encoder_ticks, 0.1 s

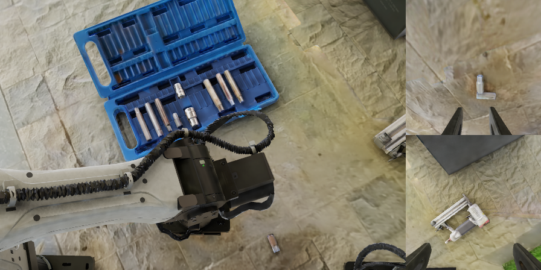R joints -41 90 111 -87 -18 -36, 277 -482 322, 48 -2 -87, -3 -100 1, 94. L joints -71 100 64 -57 0 -72, 95 36 53, -2 4 -100, 2 -100 -4, 30. Camera -1 -2 716, 35 4 -94, 2 -100 -4
1583,3077,3311,1055,1847,1641,94,1243,3187,2778,1404,2053,1229,30

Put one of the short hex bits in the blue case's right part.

1583,3077,3311,1055,1847,1641,94,1253,3220,2726,1515,2045,1216,31
